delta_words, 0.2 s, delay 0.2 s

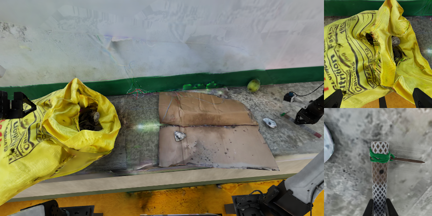R 610 658 349, -3 100 -1, 78 3 62, 17. L -419 375 245, -2 88 48, 100 -1 6, 95. Camera 692, -1 84 54, 100 2 0

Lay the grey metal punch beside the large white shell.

R left 3 down 27 near 7 tipnear 2 tipleft 2 open 24
